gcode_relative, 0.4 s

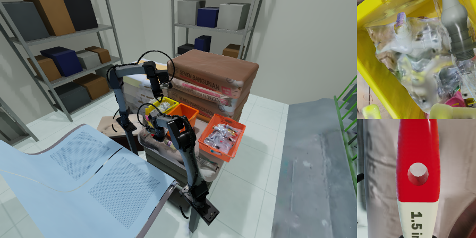R 97 36 36, 18 19 -96, 92 32 24, 20. L 233 231 228, 19 5 -98, -39 -91 -12, 75. Camera -290 -566 841, 50 56 -66, 74 -67 0

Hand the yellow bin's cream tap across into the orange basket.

T1 G91 G1 X2.4 Y-6.4 Z-6.4 A-1.8 B-0.5 C-0.4 S0.0
T2 G91 G1 X0.0 Y0.0 Z0.0 A0.0 B0.0 C0.0 S33.5
